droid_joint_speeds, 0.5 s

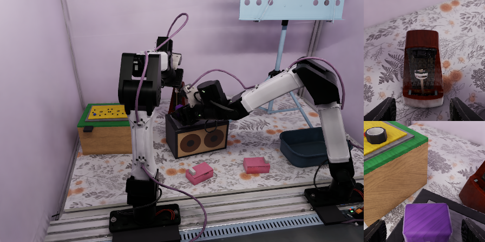R joints 59 113 73 17 19 7, 339 153 168, 73 58 -38, 63 -78 2, 55. L joints -15 98 83 -25 7 6, 472 157 229, 70 -31 -64, -41 -91 0, 39. Camera -568 289 688, 84 -13 -52, -15 -99 1

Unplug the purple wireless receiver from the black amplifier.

[0.00, 0.00, 0.00, 0.00, 0.00, 0.00, 0.42, 0.00, 0.00, 0.00, 0.00, 0.00, 0.00, 0.57]
